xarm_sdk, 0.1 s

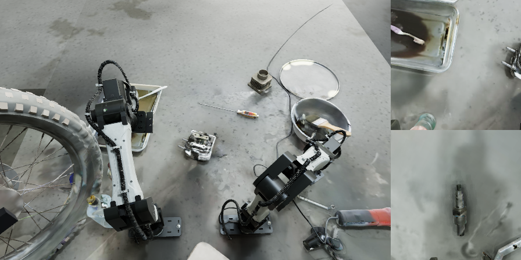R 167 -423 73, 10 -18 -98, -87 -49 0, 33. L 276 216 315, 48 -1 -88, -3 -100 0, 94. Camera -190 20 968, 56 -1 -83, -3 -100 -1
right.set_servo_cartesian([167.1, -423.4, 73.0, 179.9, -11.6, -60.4])
right.set_gripper_position(295)
left.set_servo_cartesian([276.4, 215.7, 315.1, -179.8, -28.8, -1.7])
left.set_gripper_position(850)

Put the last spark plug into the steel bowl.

right.set_servo_cartesian([168.9, -432.6, 44.6, 180.3, -11.2, -63.5])
right.set_gripper_position(301)
left.set_servo_cartesian([276.4, 215.7, 315.2, -179.7, -28.8, -1.7])
